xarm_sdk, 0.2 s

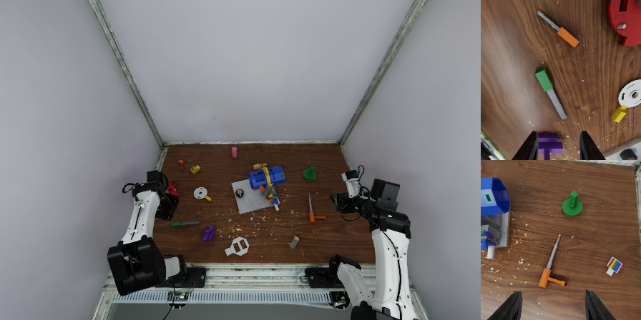R 240 -325 237, 70 12 -70, 14 -99 -3, 60. L 229 361 123, 14 -2 -99, 96 -25 14, 40. Camera -130 49 910, 64 2 -77, 0 -100 -2
right.set_servo_cartesian([239.7, -325.3, 237.0, -177.3, -45.3, 6.2])
right.set_gripper_position(539)
left.set_servo_cartesian([229.0, 361.3, 122.8, 172.1, -0.9, 75.6])
left.set_gripper_position(361)

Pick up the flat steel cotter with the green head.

right.set_servo_cartesian([230.1, -322.8, 237.7, -179.3, -47.8, 9.1])
right.set_gripper_position(537)
left.set_servo_cartesian([224.0, 374.6, 110.7, 177.2, -1.8, 88.5])
left.set_gripper_position(360)
